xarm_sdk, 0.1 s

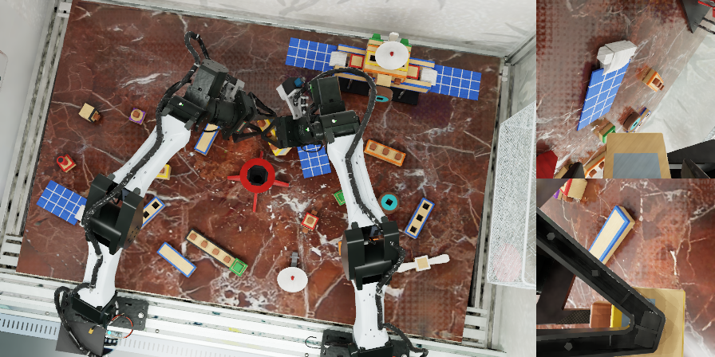R 445 -24 117, -2 71 -71, 36 -65 -67, 44. L 470 0 111, 9 -81 -57, 52 -45 73, 54. Camera 126 -62 1361, 17 3 -98, 15 -99 0
right.set_servo_cartesian([444.7, -23.8, 117.4, -136.7, -14.2, 16.0])
right.set_gripper_position(391)
left.set_servo_cartesian([469.7, -0.5, 110.7, 128.4, 22.3, 23.4])
left.set_gripper_position(483)

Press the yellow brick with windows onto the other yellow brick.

right.set_gripper_position(0)
left.set_servo_cartesian([472.2, -3.2, 110.1, 128.2, 21.4, 23.6])
left.set_gripper_position(478)
